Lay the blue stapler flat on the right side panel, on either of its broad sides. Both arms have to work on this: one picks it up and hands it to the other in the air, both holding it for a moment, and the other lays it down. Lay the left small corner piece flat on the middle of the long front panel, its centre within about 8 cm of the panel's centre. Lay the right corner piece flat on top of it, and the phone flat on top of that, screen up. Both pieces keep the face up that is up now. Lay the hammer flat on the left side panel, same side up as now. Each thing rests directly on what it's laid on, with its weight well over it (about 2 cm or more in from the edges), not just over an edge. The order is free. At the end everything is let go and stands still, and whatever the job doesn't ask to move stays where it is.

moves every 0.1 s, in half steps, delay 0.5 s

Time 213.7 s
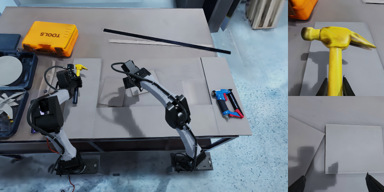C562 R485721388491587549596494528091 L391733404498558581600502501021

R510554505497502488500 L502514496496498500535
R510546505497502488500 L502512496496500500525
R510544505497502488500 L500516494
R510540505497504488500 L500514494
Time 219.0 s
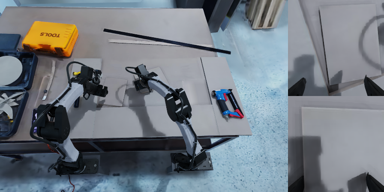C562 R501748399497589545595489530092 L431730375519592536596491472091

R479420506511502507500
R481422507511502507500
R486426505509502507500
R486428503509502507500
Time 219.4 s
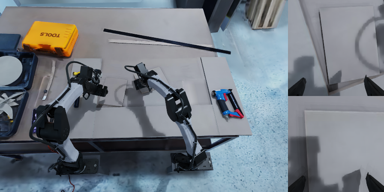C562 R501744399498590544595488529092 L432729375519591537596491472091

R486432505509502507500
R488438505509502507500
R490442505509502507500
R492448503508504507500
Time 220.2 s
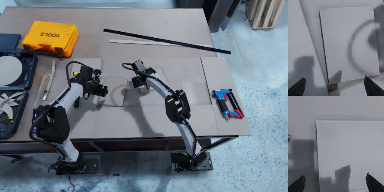C562 R498738399498589545595488529092 L432729375519591537596491472091

R498478502
R500494498
R500504498
R500506498
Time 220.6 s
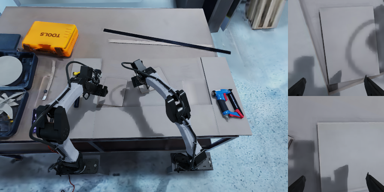C562 R497736399498589546595488528092 L432729375519591537596491472091

R500506498
R500506498
R500506498
R500506498
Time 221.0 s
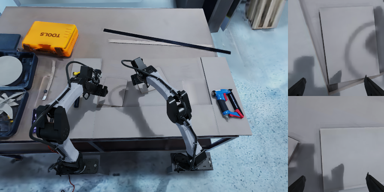C562 R497731400496587549596490527092 L432729375519591537596491472091

R500506498
R500506498
R502504498
R502506498 L509526507494494500500
R502506498 L521550514490488499500
R502506498 L527570520486482501500
R502504498 L524588522480478502500
R502504498 L512574521486480503500
R502506498 L504556522496486502500
R502504498 L497544518500490502500
R502504498 L495550508496494502500
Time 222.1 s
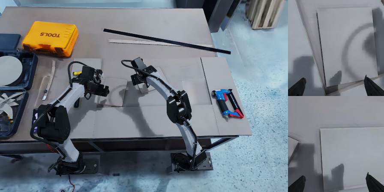C562 R496731400496587549596490527092 L434731376519591536596490474091

R500504500 L496560496492496503500
R500504500 L499566490490498505500
L509554489490498505500
L519544489492498503500
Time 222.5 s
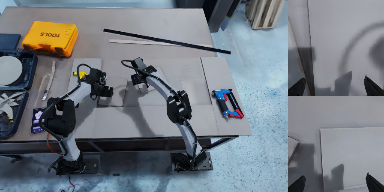C562 R497731399496587549596490527092 L438740378518593532597488481091

L529534490494498504500
L533532489494496504500
L537534489492496503500
L539534491492494503500
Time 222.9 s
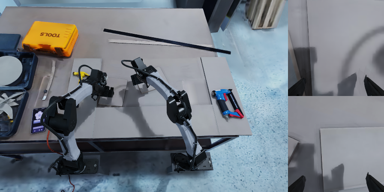C562 R497731399496587549596490527092 L438743380517593534598488482091

L541532493494494504500
L547530494494496502500
L537512493492496501500
L524494496492496499500
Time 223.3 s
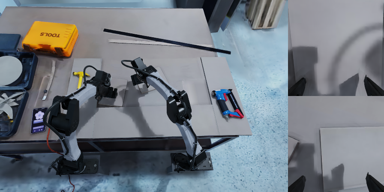C562 R497731399496587549596489527092 L444745379518593533597488481091

L498460500494496500500
L481428507
L467424513502516494500
L456426525509536489500
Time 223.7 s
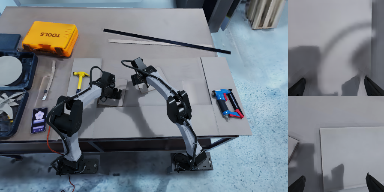C562 R497731399496587548596489527092 L451745377515593533598490482091

L444450524509558487500
L443474514505574486500
R493510491489504515468 L449484510505584484500
R483518483476508530468 L453488514507590483500
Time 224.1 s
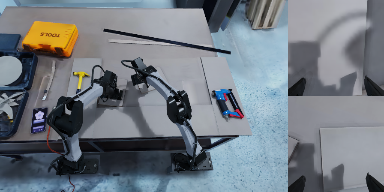C562 R497731399496587548596489527092 L452741373514596526598490482091

R474524478466510544460 L455504512506592480500
R470526480462512551467 L453514510506592480500
R475534480460512551460 L451514512508592479500
R474538478460512549469 L449510516510592479500
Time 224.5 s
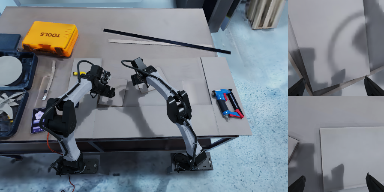C562 R497731399496587548596489527092 L442735374523595522593485466091

R468542473473508536486 L477522516516572481500
R464546471486504525500 L503538512519550485500
R471554466493502513500 L526548500515530489500
R477544464497502510500 L539556487507518491500
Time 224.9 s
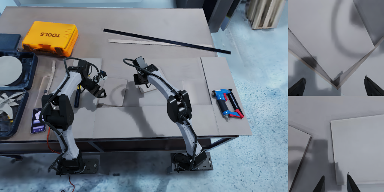C562 R493732395483591537597508525031 L432732373537593507571477434091

R478512472501500508500 L533540483501510492500
R484486479502500506500 L521514488498506494500
R491466493506500506500 L508498499502504494500
R494462500506500506500 L504496500502502494500
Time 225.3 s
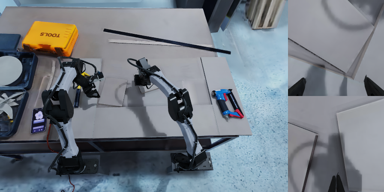C562 R489740393466590527594530516000 L426734375544590497541477412091

R496464498506500506500 L504496500502502494500
R496466498506500504500 L504496500502502494500
R496470500506498504500 L504494500
R496482500 L502496500
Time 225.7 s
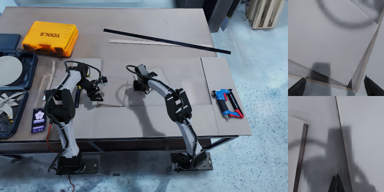C562 R487748389466591524594532515000 L430740373545589495536477410091

hold
R500510496
R500508496
R500504498
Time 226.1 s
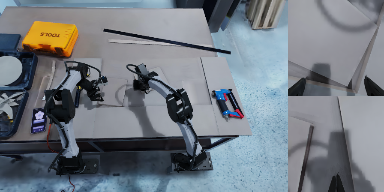C562 R487745389464590526593533515000 L430740373546589495535477409091

R498504500
hold
hold
hold
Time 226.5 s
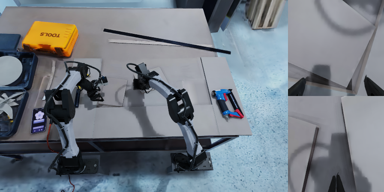C562 R487743389463589527593534515000 L431740373547588496534477409091

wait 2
R492478497498510494500 L484474505500504500500
R484452495499520488500 L467450509500506500500
R468452495502538476500 L438456527504514498500
R460470503505554468500 L415484539508520499500
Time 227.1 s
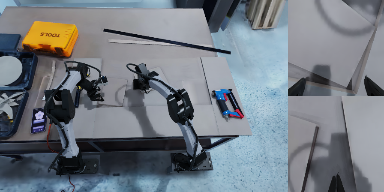C562 R487743389463589527593534516000 L431740373547588496534477409091

R466518499504552472500 L446532526504518498500
R480564496504544478500 L489566509500514500500
R497580492503532486500 L524570496498510500500
R499572492505524492500 L539568485494508500500
R513560493501518492500 L531548484492504499500
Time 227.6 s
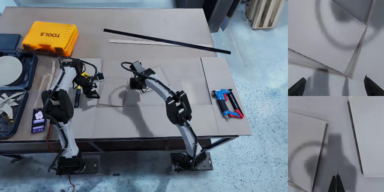C562 R482734386471592527596528509000 L425730375548588495532478408091

R516534495499512492500 L517524489494500502500
R514512503500510494500 L506512496
R516510505502508494500 L504508496
R513510507502508494500 L504504498
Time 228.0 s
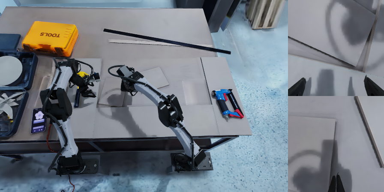C562 R473738383481592534598522496000 L421736377548588497527482405091

R514510505500508494500 L504504498
R512510503500506496500 L504504498
R510508503 L504504498
R508510501 L500504498
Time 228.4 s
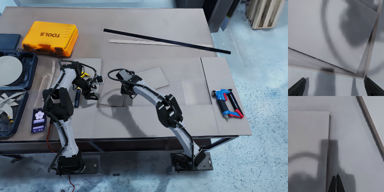C562 R473742381484593534598520493000 L423739376548588495525481405091

R506508500 L498504498
R504508498 L498504498
R504508498 L498504498
R504508498 L500504498
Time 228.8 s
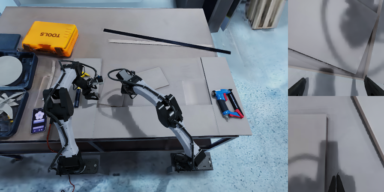C562 R474742382486592536598519490000 L424739376548588495526480405091

R502506498
hold
hold
hold
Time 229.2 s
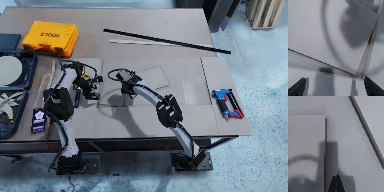C562 R475742382486592536598519490000 L424740376547588494526480406091

R532488521495484508500 L510498505500478502500
R567476541493468515500 L519494508500456504500
R588456555490454523500 L528482502496436506500
R593422568494446532500 L530468504493426508500
R537426535506454531500 L528468504491420507500
R476444504514464527500 L524476504489418507500
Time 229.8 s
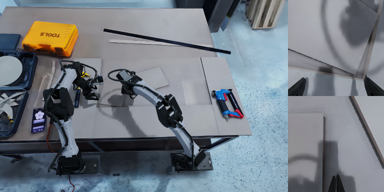C562 R475744382487593535598518490000 L424741376547588495527480406091

R440466475516474521500 L520484502487416507500
R435484461513480517500 L518486503489414509500
R454480470509486513500 L516484505491412509500
R475466486505492510500 L513482507493412509500
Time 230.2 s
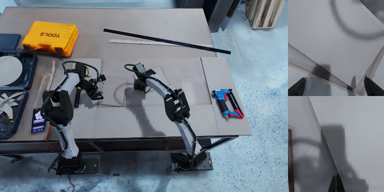C562 R494747390478595523597523500000 L429740378543590510552484416091

R484450501507496511500 L508490507495420510500
R483448507509496511500 L501500508495428510500
R483448507509496511500 L494520506497450508500
R486450505509496511500 L489536507500468504500
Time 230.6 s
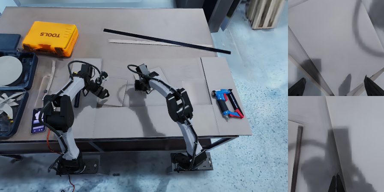C562 R489749389468591525595530512000 L435738378533592522580485442091

R488456503507496509500 L486544501500482504500
R492472501504496504500 L488546499498490504500
R494494500 L490548497496494506500
R498504500 L492552497496496506500
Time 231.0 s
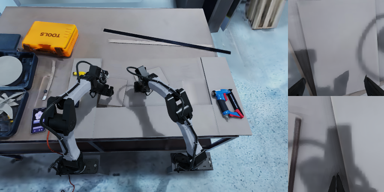C562 R489749387467591524594530513000 L439738379520594529595488473091

R498504500 L490548495494496506500
R498504500 L492538493492498505500
R498504500 L492526497494498504500
R498504502 L494522500496498504500
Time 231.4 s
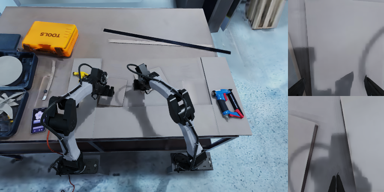C562 R487743388463589527593534515000 L439742380518593533597488482091

R498502502 L494522500496498504500
R498504502 L494522500496498504500
R498504502 L494518500
R498506500 L496508502
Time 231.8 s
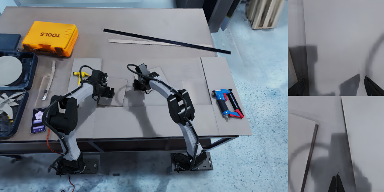C562 R487743388463589527593534516000 L439745379517593532598488482091

R500508500 L498500504
R500510498 L498502502
R502510500 L498500504
R502510500 L498502502
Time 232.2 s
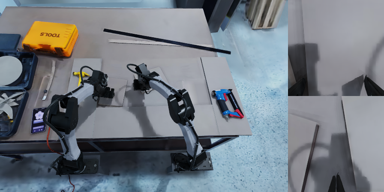C562 R487742388463589527593534516000 L438748379516594530598488483091

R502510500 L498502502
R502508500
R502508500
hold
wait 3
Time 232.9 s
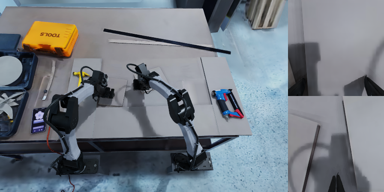C562 R487742388463589527593534516000 L438748379516594530598489483091

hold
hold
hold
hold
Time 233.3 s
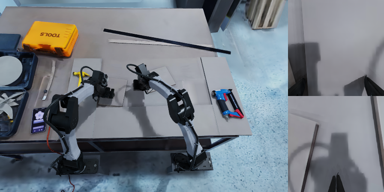C562 R487743388463589527593534516000 L438748379516594530598489483091

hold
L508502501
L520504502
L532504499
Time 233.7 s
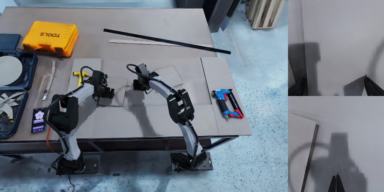C562 R487743388463589527593534516000 L438748379516594530598489483091

L545504493
L553506486
L562506481496504498500
L570508477494504496500
L574508474494506494500
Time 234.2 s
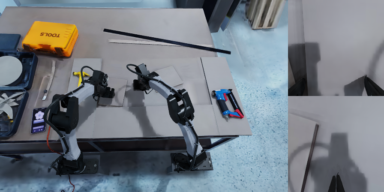C562 R487743388463589527593534516000 L439748380515594532598490484091

L564494471492506493500
L553478470493506491500
L528442474493506491500
L510408481497506490500
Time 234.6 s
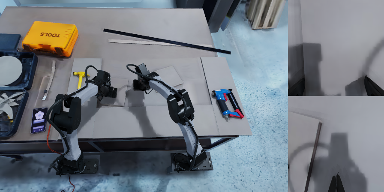C562 R487743388463589527593534516000 L443747381511593534599493486092

L494400494501526484500
L483394507510544479500
L471410510512564475500
L468428503510578475500
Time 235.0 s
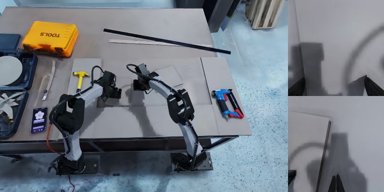C562 R487743388463589527593534516000 L449747379510594533599494486092

L474440500508588473500
L478446502510594471500
L480460502510596471500
L476474498510596471500
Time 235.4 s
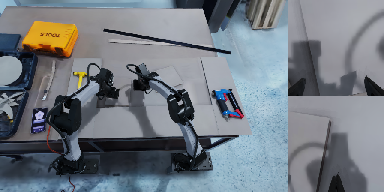C562 R487743388463589527593534516000 L445742375513596523597492478092

L476474502512594469500
L473468506515594467500
L499480508520574470500
L524494506526552474500
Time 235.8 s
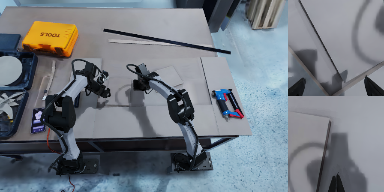C562 R487743388463589527593534516000 L435736375528595512583482447092

L546504496522532480500
L560512483516520481500
L554494480509512483500
L539472483507508485500
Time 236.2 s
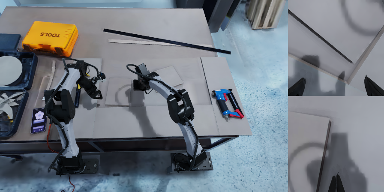C562 R487743388463589527593534516000 L426737374538592493553472420092

L535470485503508484500
L535470485503506484500
L535468485503506484500
L535470485503506484500
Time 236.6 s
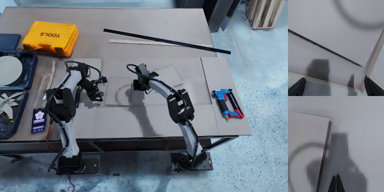C562 R487743388463589527593534516000 L428744375541591495540477411092

L529470490503506486500
L514468501505502490500
L504470506506500494500
L498480506504500496500
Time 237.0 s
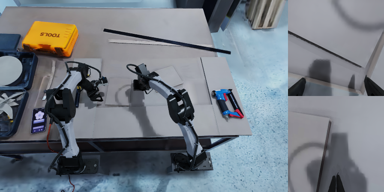C562 R487743388463589527593534516000 L428744374541591496539478411092

L496490506
L496498506
L496500506
L496500506
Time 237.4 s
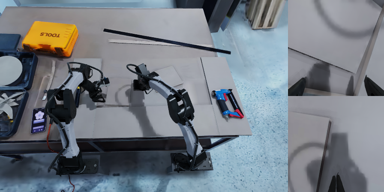C562 R487743388463589527593534516000 L433742372546589494535476409092

L496500504
L496502504
L496502502
L496504500
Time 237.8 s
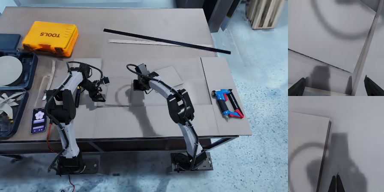C562 R487743388463589527593534516000 L434740372547588495534477409092

L498504500
L498504500
L498504500
L498506498
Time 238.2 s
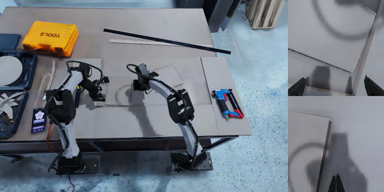C562 R487743388463589527593534516000 L434739373547588496534478409092

L498506500
R493508489502504502500 L506514498502500502500
R483516481506510502500 L514522499504498500500
R485524467504512502500 L519528493
R483512461502514500500 L519526485498498500500
R486490473506514502500 L523520486
R493480481504512502500 L519514485
R495482482504510502500 L519510487
R494486479504508502500 L517510489500498500500
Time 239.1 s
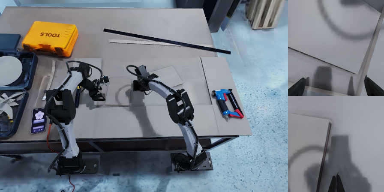C562 R486745389462588529592535516000 L433740375547588499534480408092

R492490475504508502500 L519514489
R490492473502508502500 L519514485
R490496471500508502500 L521508488
R494496473 L517506487
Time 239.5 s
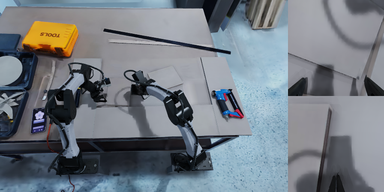C562 R483750385464587533593535512000 L435744374547588499534481408092

R498496474 L513504487
R498494476 L511502489
R500496476 L511502489
R500494476 L511502489
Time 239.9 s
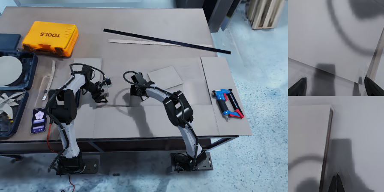C562 R482750384464586537593535510000 L436746374547588500534482408092

R500496476 L509500491
R497494482 L504496494
R499494490 L502496498
R502494496
